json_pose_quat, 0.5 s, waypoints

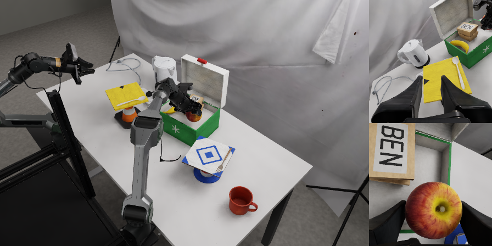R 470 -65 174, 54 -14 -83, 24 -92 31, 72. L 189 277 362, 89 -12 -44, -30 -88 -38, 26. Camera -230 -798 1037, 49 55 -68, 75 -67 0
{"right": {"position": [0.470, -0.065, 0.174], "rotation": [0.121, 0.942, 0.161, 0.268], "gripper": 0.072}, "left": {"position": [0.189, 0.277, 0.362], "rotation": [0.080, -0.814, 0.235, -0.525], "gripper": 0.026}}

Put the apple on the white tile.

{"right": {"position": [0.468, -0.089, 0.177], "rotation": [0.128, 0.947, 0.145, 0.258], "gripper": 0.059}, "left": {"position": [0.215, 0.274, 0.371], "rotation": [0.065, -0.835, 0.208, -0.505], "gripper": 0.067}}
